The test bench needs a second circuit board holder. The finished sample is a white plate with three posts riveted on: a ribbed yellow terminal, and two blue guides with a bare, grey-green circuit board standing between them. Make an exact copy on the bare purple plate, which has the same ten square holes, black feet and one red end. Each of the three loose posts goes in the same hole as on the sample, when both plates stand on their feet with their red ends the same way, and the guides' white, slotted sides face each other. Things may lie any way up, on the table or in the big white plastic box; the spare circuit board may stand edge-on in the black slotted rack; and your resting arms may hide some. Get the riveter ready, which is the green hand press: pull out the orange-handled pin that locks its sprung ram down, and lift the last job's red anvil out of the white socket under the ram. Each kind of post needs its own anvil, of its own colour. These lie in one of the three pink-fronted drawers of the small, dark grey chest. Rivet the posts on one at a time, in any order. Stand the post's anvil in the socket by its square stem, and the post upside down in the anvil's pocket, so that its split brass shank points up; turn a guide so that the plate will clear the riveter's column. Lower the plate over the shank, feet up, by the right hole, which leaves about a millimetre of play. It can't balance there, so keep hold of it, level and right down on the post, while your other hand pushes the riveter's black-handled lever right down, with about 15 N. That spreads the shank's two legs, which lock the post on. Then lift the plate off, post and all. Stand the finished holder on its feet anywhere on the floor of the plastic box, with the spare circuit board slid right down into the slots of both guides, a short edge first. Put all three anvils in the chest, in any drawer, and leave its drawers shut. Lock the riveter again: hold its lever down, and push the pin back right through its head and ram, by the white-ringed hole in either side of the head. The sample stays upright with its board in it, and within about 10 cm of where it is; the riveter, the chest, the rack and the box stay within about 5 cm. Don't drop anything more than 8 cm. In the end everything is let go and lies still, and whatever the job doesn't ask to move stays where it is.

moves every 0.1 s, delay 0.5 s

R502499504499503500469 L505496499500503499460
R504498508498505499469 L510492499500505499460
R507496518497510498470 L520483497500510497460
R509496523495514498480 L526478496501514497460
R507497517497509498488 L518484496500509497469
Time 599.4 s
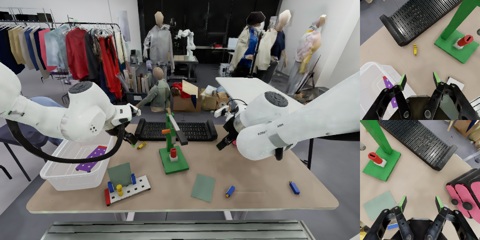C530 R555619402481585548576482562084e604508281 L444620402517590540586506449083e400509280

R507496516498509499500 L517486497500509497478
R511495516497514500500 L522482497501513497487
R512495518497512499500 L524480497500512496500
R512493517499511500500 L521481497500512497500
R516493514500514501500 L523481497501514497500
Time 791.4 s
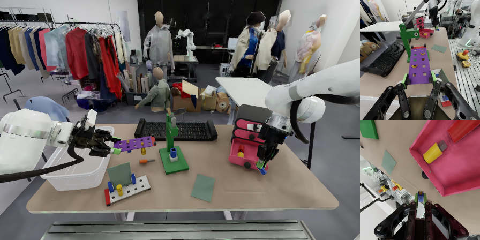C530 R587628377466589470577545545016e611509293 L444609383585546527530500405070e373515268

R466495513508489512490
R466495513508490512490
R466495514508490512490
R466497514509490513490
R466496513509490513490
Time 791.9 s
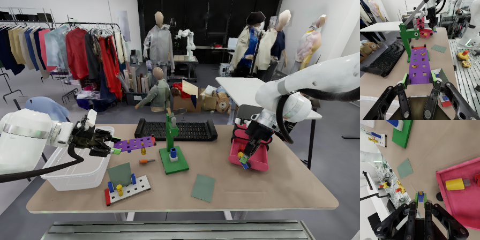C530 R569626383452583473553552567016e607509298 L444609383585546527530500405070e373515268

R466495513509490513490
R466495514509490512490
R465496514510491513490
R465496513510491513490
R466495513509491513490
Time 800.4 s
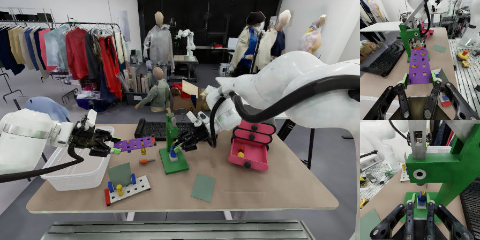C530 R496625401413543474471500596031e580525326 L444609382585547526529500404070e374515268

R511464497501499495500 L530509494499500501490
R506462494501500494500 L526507497501499498490
R502465493501500493500 L521507498502498497490
R501466493501500493500 L520508498503498496490
R501466493501500492500 L519508498505498495490
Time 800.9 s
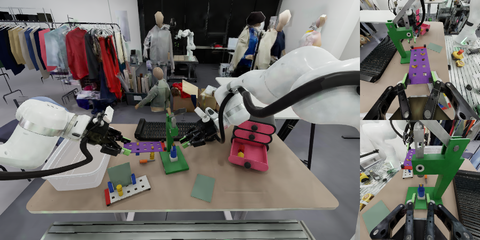C530 R508618404415545473470500596031e585522323 L458609379579558517526494404070e377513269

R501463493502500492500 L518509499506498494490
R501473494501500495500 L512507500504498496490
R501475494501500496500 L508504501502499497490
R500473494501500494500 L506502501502499497490
R498460491502500493500 L508503500503499496490
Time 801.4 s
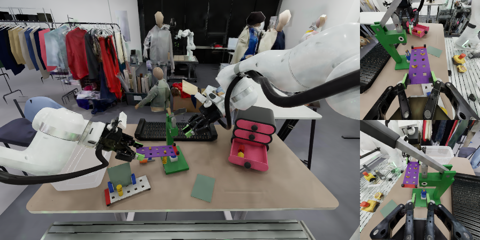C530 R509601402421556474470502595031e590515314 L470613377582553521527496404070e380512275

R499470493501500495500 L506504500502499498490
R500477494500500496500 L503502501
R499474493501500495500 L500499502
R497461490502500494500
R499471490501500495500
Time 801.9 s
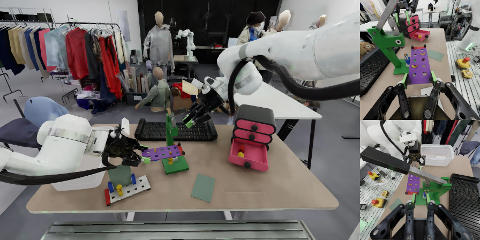C530 R508585398428565476470502595031e595512306 L474615376585546526529500404070e382511279

R498478491501500495500
R494478491501500495500
R492469488502500495500
R497476490501500496500
R497487492501500496500
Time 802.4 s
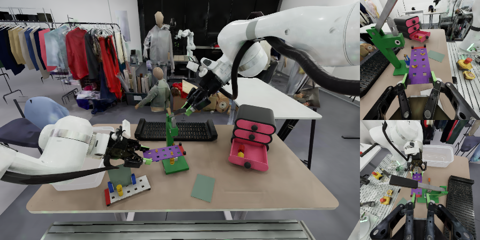C530 R508571394434572478470502595031e598510300 L475615376585546526530500404070e382511280

R493491491501500497500
R492490491502501497500
R496491493
R498493494501501498500
R498494495
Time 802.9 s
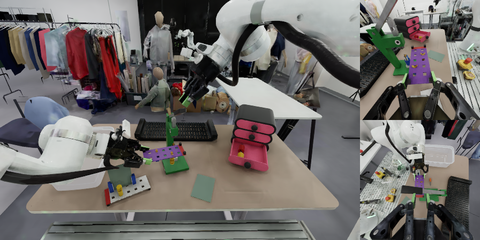C530 R505562390441578479470502595031e599509297 L475615376585546526530500404070e382511280

R496495495501500498500
R496496495
R496498494501501499500
R498497496
R501497497
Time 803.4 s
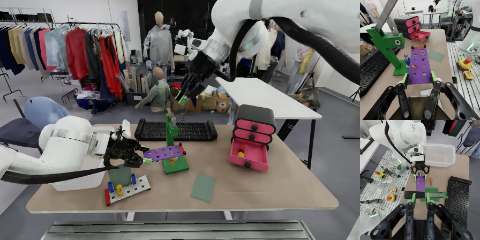C530 R501559387444581482470501595031e599509296 L475615376585546526530500404070e382511280

R502497499
R502498499
R502498499
R501498499
hold
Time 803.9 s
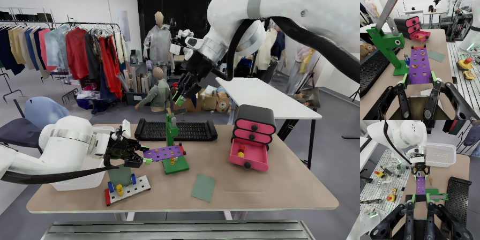C530 R499559385445582483471500596031e599509295 L475615376585546526530500404070e382511280

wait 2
R500499500500500499469 L499500505
R500499500500500499469 L498501510
R500499500500500500472 L495501519
R500501501500500500481 L494502523
R500501500500500500489 L495500516
R499500500 L497501512
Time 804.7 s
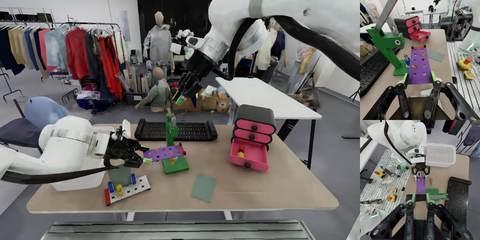C530 R500559385445582483471500596029e600509295 L474615377585546527530500405070e384511281

L496502512
L495502514
L498505507
L499506502
L499507501
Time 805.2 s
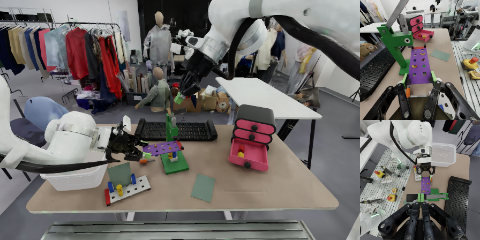C530 R500558385445582483471501596000e600509295 L472616385585546527530500405070e389510286

L500506501
L501505500
L500506500
L500506500
L500505500
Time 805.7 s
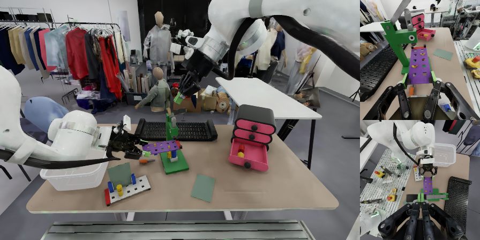C530 R500558385445582483471500596000e600509295 L471619389585546526530500404070e392510289

L501503500
L500503499
L500502499
L500502499
L500502499
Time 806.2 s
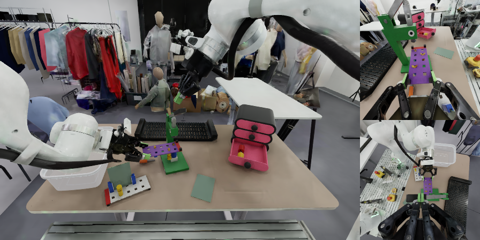C530 R499558385445582483471500596000e600509295 L471622390585546526530500404070e395510291

L500502499
hold
hold
hold
hold
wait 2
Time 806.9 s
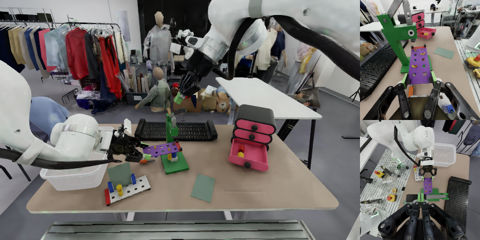C530 R499558385445582483471500596000e600509294 L471622390585546526530500405070e395510292

R501503498
R501507496
R503516490
R505522486
R506526483
R505529483
R504531484
R504531486
R503528490
R502525492
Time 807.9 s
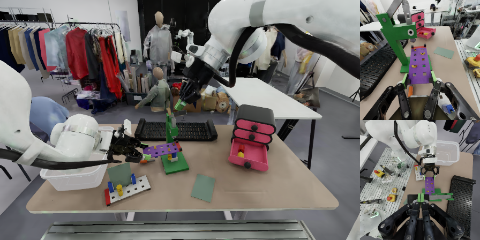C530 R501567380446582483471501596000e602508292 L471623389585546526530500404070e396510292

R501515495
R501512496
R501512497
R501514497
R501516497
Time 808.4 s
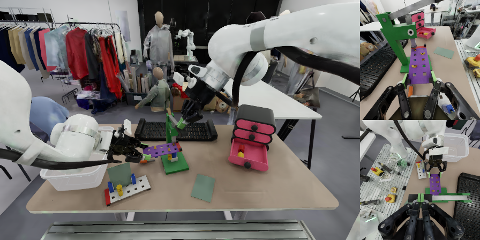C530 R503581375446582483471501596000e605508288 L471623389585546526530500404070e396510292

R501517497
R500514497
R500512497
R500509497
R500510497
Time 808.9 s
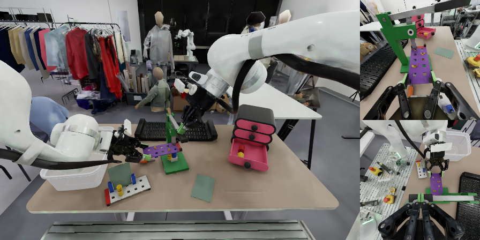C530 R503586374445582484471500596000e605508288 L471623389585546526530500404070e396510292

R501510497
R501510497
R501510497
R501510497
R501510497
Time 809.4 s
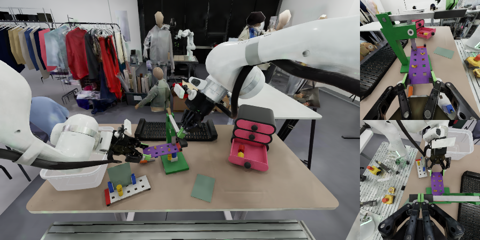C530 R503589374445582484471500596000e605508289 L471623389585546526530500404070e396510292

R501510497
R501510497
R501510497
R501510497
R501512497
R501513497
R501513497
R501513497
R501513497
R501513497
R501513497
R501513497
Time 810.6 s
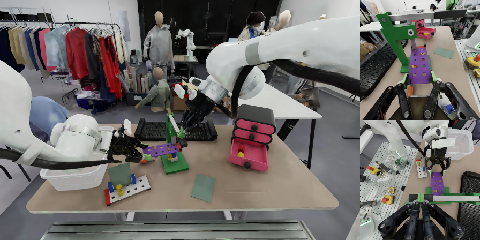C530 R503589374444581484471500596000e605508289 L471623389585546526530500404070e396510292

R501513497
R501513497
R500506498500499499540
R500499498500499499540
R500484501500500499540
R499470505500500500540
R500469504499500500540
R500473506499500500540
R498474509500500499540
R496468511500500499540
